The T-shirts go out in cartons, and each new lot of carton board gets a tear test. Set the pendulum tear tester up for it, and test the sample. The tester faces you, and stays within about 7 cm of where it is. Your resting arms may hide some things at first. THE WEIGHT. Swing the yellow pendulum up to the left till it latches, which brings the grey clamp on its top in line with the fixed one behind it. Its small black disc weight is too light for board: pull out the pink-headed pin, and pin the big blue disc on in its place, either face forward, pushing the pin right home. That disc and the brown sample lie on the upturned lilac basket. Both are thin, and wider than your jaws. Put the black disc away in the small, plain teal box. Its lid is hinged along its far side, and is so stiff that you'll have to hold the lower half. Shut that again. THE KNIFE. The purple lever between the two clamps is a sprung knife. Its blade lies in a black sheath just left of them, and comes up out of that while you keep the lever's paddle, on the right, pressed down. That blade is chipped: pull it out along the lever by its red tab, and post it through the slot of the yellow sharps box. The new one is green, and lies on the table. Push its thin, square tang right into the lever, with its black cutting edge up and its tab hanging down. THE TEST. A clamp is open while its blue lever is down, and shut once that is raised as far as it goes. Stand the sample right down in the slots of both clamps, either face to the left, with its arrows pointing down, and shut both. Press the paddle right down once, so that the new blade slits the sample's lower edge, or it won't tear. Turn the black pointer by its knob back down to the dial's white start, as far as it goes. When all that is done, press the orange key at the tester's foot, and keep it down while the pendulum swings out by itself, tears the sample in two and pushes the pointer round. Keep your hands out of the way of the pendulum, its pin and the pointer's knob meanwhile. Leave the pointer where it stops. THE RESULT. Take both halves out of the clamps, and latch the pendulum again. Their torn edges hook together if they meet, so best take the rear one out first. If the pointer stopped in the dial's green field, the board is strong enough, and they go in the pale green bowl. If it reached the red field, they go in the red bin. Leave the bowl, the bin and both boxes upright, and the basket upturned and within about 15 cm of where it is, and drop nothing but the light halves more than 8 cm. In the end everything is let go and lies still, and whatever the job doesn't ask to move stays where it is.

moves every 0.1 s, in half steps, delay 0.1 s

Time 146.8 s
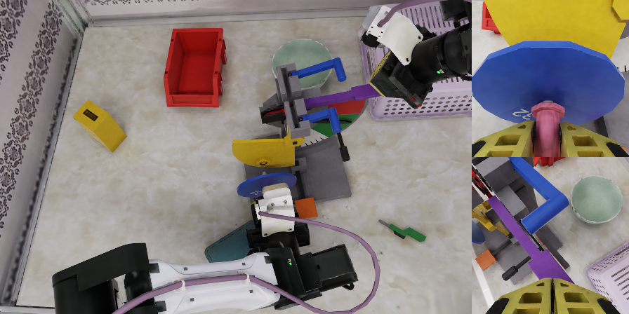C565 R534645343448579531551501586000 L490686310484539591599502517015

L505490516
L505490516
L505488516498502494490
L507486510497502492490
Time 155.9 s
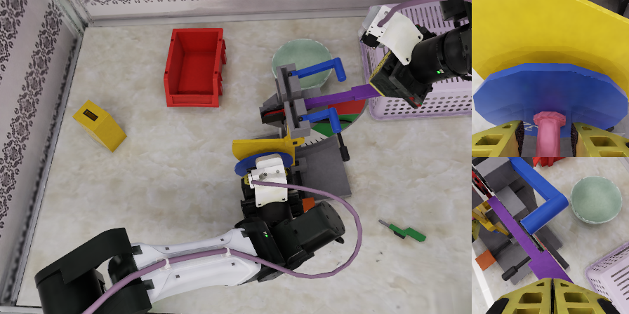C565 R534645343448579531551500586000 L488685321484539591598499518033

L480502437498494502500
L488494441500498498500
L513478453497510486500
L532466468492520476500
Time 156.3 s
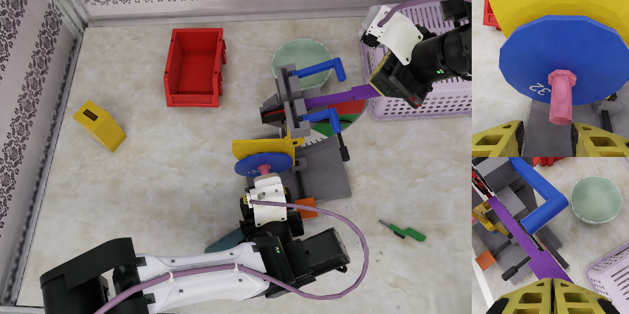C565 R534645343448579531551500586000 L488687312484542589598499519033

L531442482490522463500
L525432486487526455500
L511432485485526453500
L503438484483524453500
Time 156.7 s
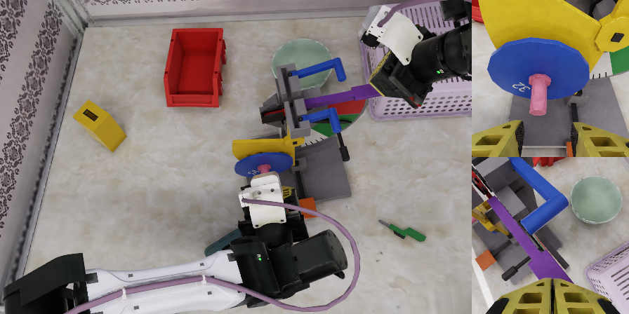C565 R534645343448579531551500586000 L492678310500548588598481510033

L497440486481522453500
L499442484481522453500
L501444486483522453500
L505444486485524453500
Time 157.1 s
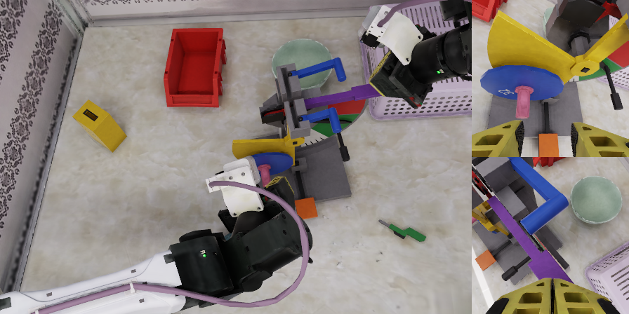C565 R534645343448579531551500586000 L491665309519552583590457506033

L514450501489526453500
L523450515493530452500
L528456522495530448489
L531456520492534446489
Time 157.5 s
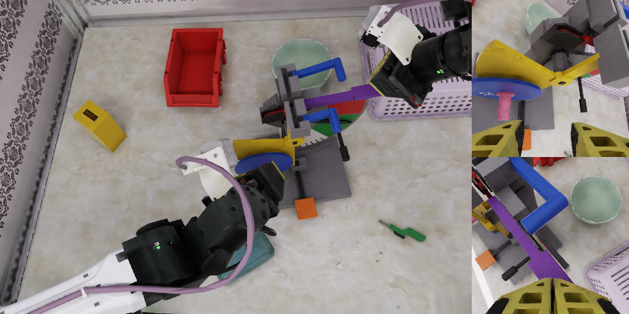C565 R534645343448579531551500586000 L490658312536551578578438505031

L529452518492532442494
L527444518494530440500
L527438518494530438500
L525434520494530436500
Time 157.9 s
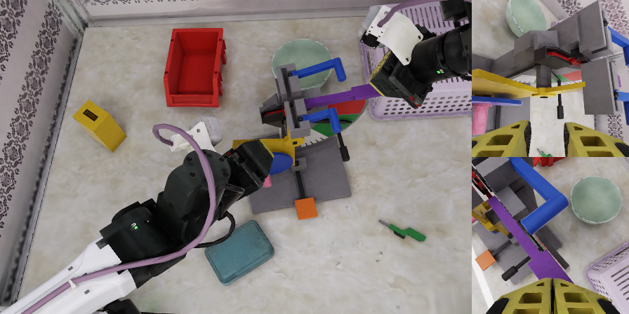C565 R534645343448579531551500586000 L489654319551547572563423506023

L517446519499524448500
L513458513502518462500
L513472509504512474500
L509482507505508482500
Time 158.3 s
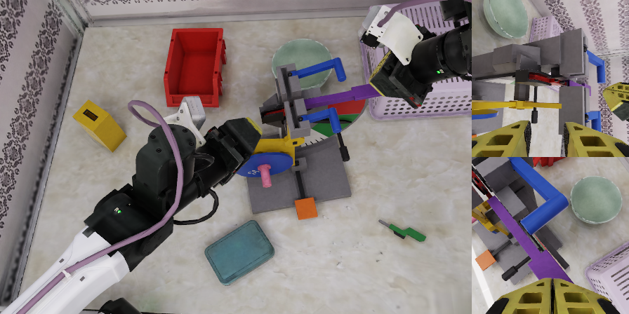C565 R534645343448579531551500586000 L488649324562540568547412509023

L507482510505506484500
L503482510507504486500
L503482510507504488500
L503480508507504488500
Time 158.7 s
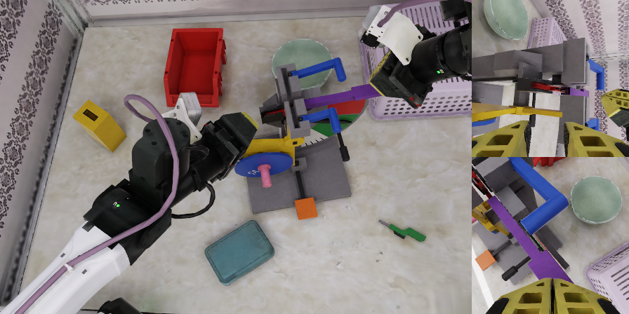C565 R534645343448579531551500586000 L487650327562539568544411511023

L503482510507504488500
L506480506509504487500
L510476501511506487500
L512476499511506489500
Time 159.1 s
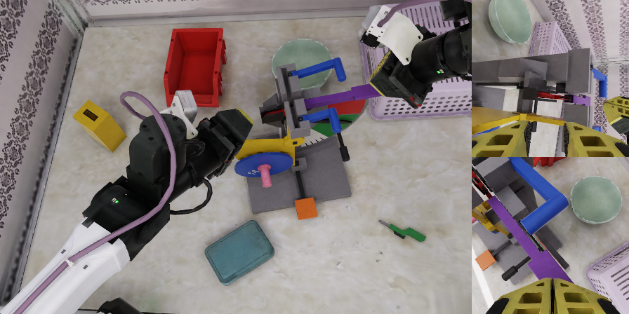C565 R534645343448579531551500586000 L485650328561540568543411513023

L512478497511506489500
L512478497509506489500
L512478497509506489500
L510482497509506491500
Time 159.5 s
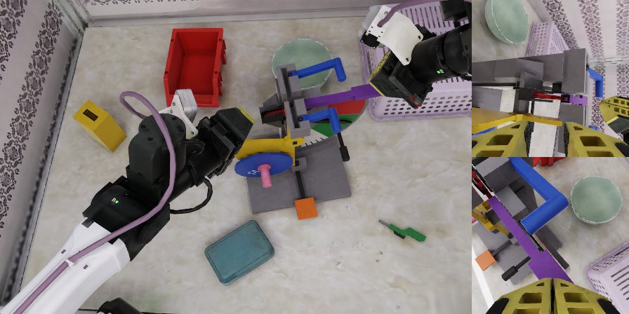C565 R534645343448579531551500586000 L486649329562538568542410512023

L508486497508504493500
L504486498506504496500
L502486498506502498500
L500490498
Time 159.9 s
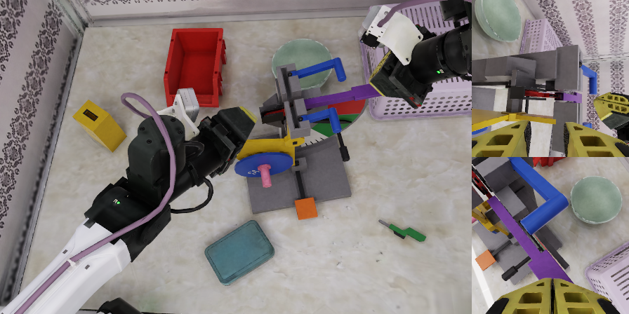C565 R534645343448579531551500586000 L487648328565535568540409509023

L498494498
L498498498
hold
hold
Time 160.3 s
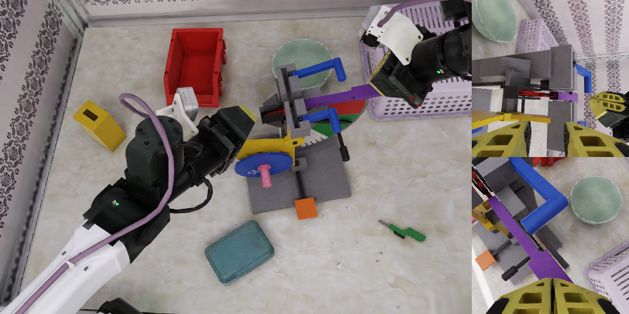C565 R534645343448579531551500586000 L487647328565533568539408508023

hold
R501508508504500500500
R501516516508498499500
R505528514508500499500
R508540505
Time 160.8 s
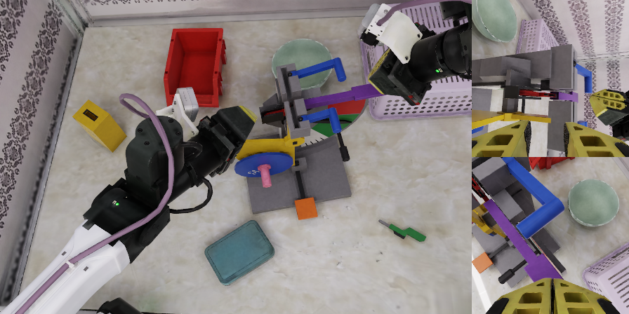C565 R534646344447578532551499586000 L487647328565533568539408508023

R514540499502500498500
R516528499
R516522495506500500500
R513528491502502498500
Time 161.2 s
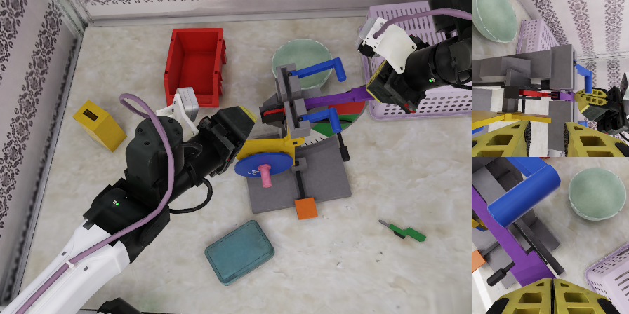C565 R535654345448579531552500586000 L487647328565533568539408507023

R509538487496502496500
R507544484494502496500
R507546480492502495500
R507544480492502495500
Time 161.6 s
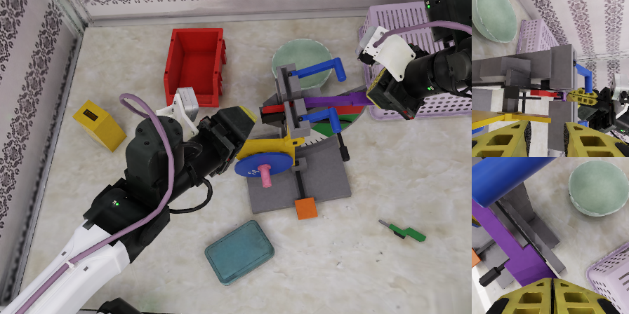C565 R535659345448580531552501585000 L487647328565533568539408507023

R505534482494502494500
R505528480494502496500
R504534476492502495500
R506540474488502495500
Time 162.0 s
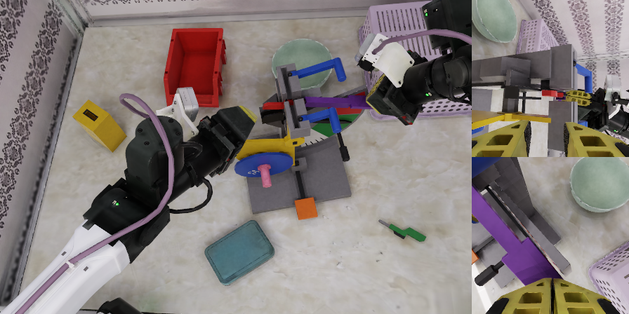C565 R536662344449580531552500585000 L487647328565533568539408507023

R506544472484500495500
R508550469482502493500
R506554466480500493500
R506554466480500493500
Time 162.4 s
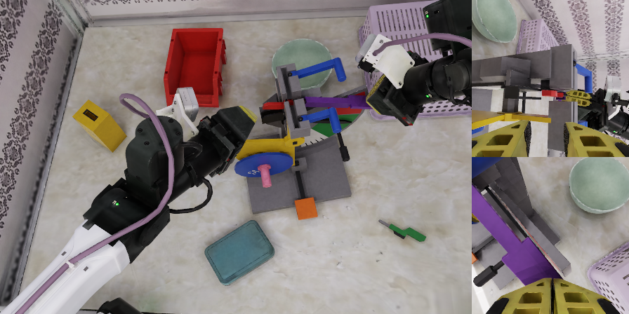C565 R536661344448579532552499585000 L487647328565533568539408507023

R508554465480500493500
R508554465480500493500
R508554465478500493500
R506554466478500493500
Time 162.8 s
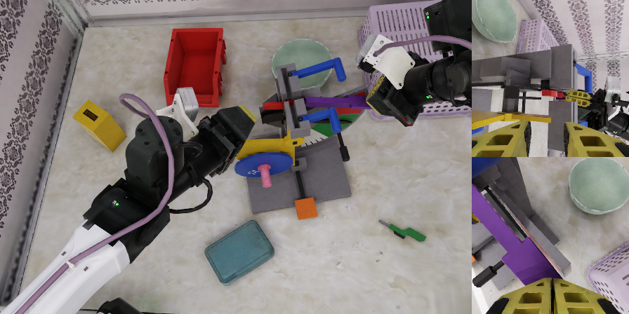C565 R536661344448579533552499585000 L487647328565533568539408507023

R506554466477500491500
R506554466477500491500
R508554465477500491500
R508554465478500493500
R508554465478500493500 L506502504498500498500
R508554465477500491500 L511504509500502496500
R506554466477500491500 L517506515500502494500
R508554465478500493500 L521508519499502492500
R508554465478500493500 L526508522499504492500
R508554465477500491500 L526504522499502490500
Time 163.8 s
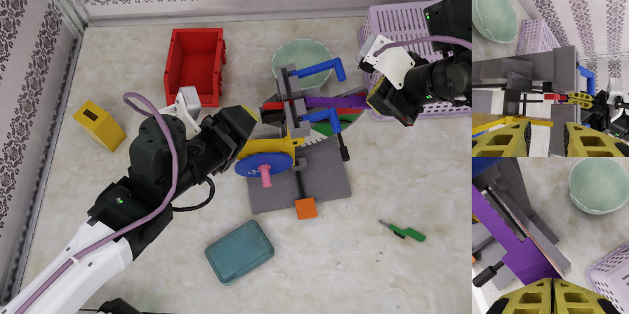C565 R536661344448579533552499585000 L488649330565534568539408508023

R506554466477500491500 L528498522501502490500
R508554465478500493500 L530496522501502490500
R508554465478500493500 L530492522501502490500
R508554465477500491500 L529490520503504492500
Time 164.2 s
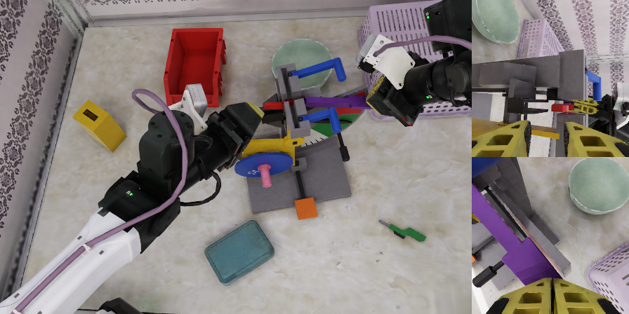C565 R536661344448579533552499585000 L490651332565534568539408509023

R506554466477500491500 L527484518503502492500
R508554465478500493500 L529478520505502490500
R508554465477502491500 L531476520505502490500
R508554465477502491500 L530474522505502490500
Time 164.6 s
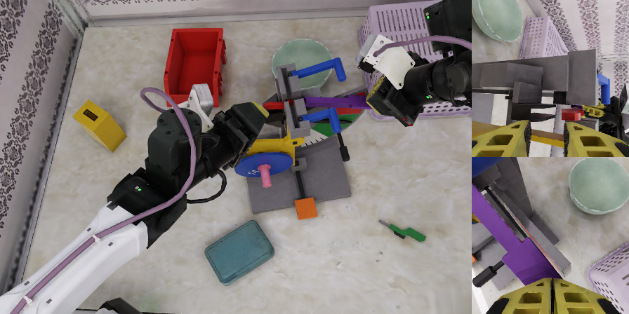C565 R536661344448579533552499585000 L491654333565535567539409510023

R508554465477500491500 L525470520507502490500
R508554465478500493500 L525470520507502490500
R508554465478500493500 L525470520507502490500
R508554465477500491500 L525470520507502490500
R506554466477500491500 L525470520507502490500
R508554465477500491500 L525470520507502490500
R508554465478500493500 L525470520507502490500
R508554465478500493500 L525470520507502490500
R508554465477500491500 L517472509503502492500
R506554466477500491500 L510476497502504494500
R508554465478500493500 L510476497502504494500
R508554465478502493500 L503474490502504494500
R508554465477500491500 L497472484500504494500
R506554466477500491500 L495472482500504494500
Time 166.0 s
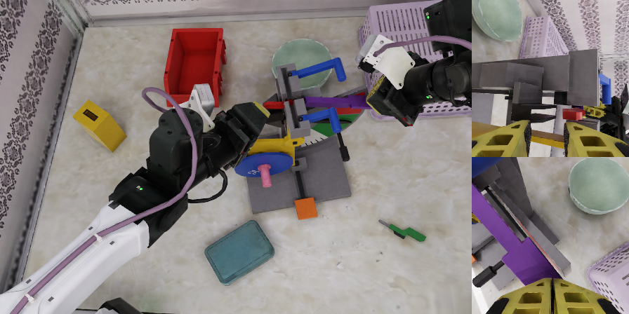C565 R536661344448579533552498585000 L491654333566535567539408510023

R508554465477500491500 L489468483502502494500
R508554465477500491500 L487468483503502492500
R508554465477502491500 L489478487502502494500
R508554465478502493500 L493488492
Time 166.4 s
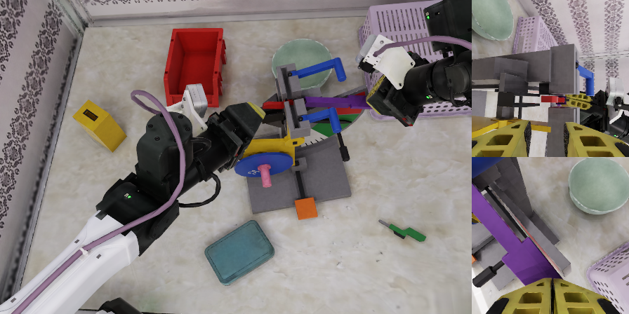C565 R536661344448579533552498585000 L490648330567531567536407506023

R508554465477502491500
R508554465477500491500 L500508500
R508554465477500491500 L500506500
R508554465477502491500 L500504500
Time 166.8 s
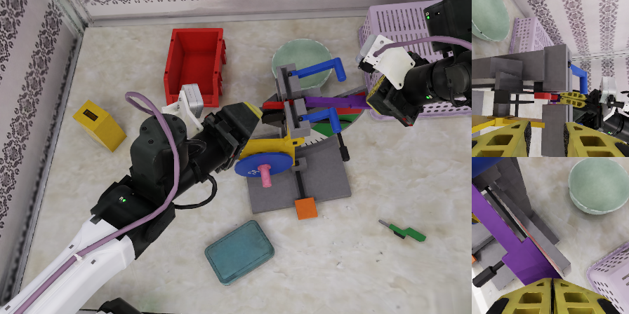C565 R536661344448579533552498585000 L489647330567530568536407506023

R508554465477502491500 L502504500
R508554465477500491500 L502504500
R508554465477500491500
R508554465477500491500
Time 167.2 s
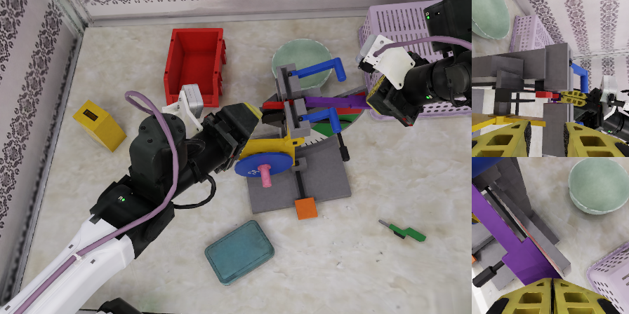C565 R536661344448579533552498585000 L489647329568530567536407506023

R508554465477502491500
R508554465477502491500 L505506508
R508554465477500491500 L511508513
R508554465477500491500 L515510517
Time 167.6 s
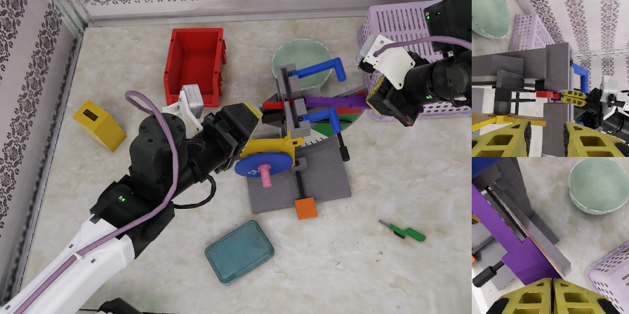C565 R536661344448579533552498585000 L490648330568532566536407508023

R508554465477500491500 L517504519
R508554465477500491500 L519492521508500495500
R508554465477500491500 L522482523510500495500
R508554465477500491500 L524476523512500493500
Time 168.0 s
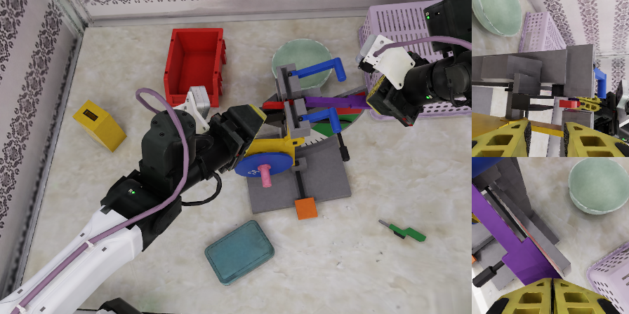C565 R536661344448579533552498585000 L491653332567535565537408511023

R508554465477502491500 L524472523512500493500
R508554465477502491500 L521466521514498493500
R508554465477500491500 L523462521514498493500
R508554465477500491500 L526460522514500493500
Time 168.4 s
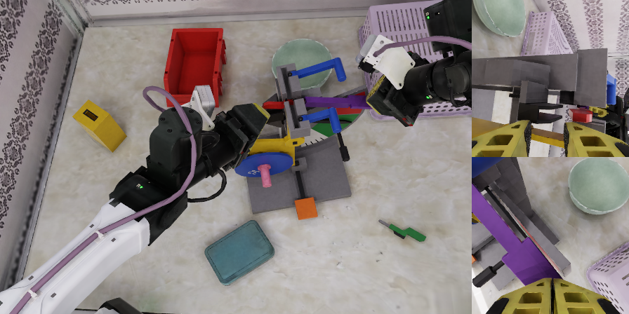C565 R536661344448579533552498585000 L492656333567537565538408513023

R508554465477500491500 L528460522514500493500
R508554465477500491500 L528460522514500493500
R508554465478500493500 L528460522516500493500
R506554466478500493500 L527460520516500493500
R506554466478500493500 L527460520516500493500
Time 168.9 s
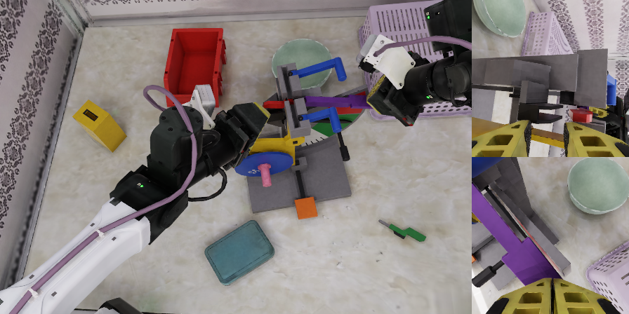C565 R536661344448579533552498585000 L492656334567537565538408513023

R506554466478500493500 L527460520516500493500
R506554466478500493500 L527460520516500493500
R506554466478500493500 L527460520516500493500
R506554466478500493500 L527460520516500493500
R506554466478500493500 L519464509512502495500
R506554466478500493500 L512466497510504495500
R506554466478500493500 L512466497510504495500
R506554466478500493500 L503464492510502497500
R506554466478500493500 L497462486510502497500
R506554466478500493500 L495460482510502497500
R506554466478500493500 L489454481512502495500
R506554466478500493500 L483456481512500495500
R506554466478500493500 L487466485510500497500
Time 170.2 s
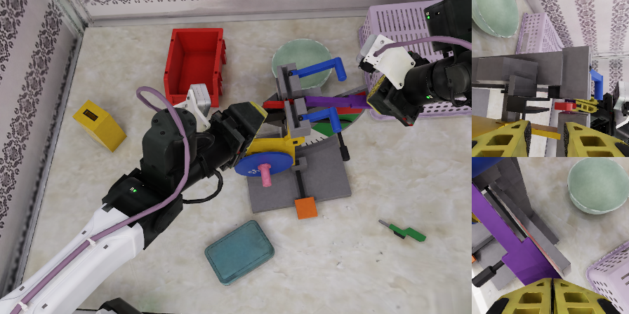C565 R536661344448579533552498585000 L491651332568533566536407510023

R506554466478500493500 L491480489506500500500
R506554466478500493500 L496492494
R506554466478500493500 L496498496
R506554466478500493500 L498494496
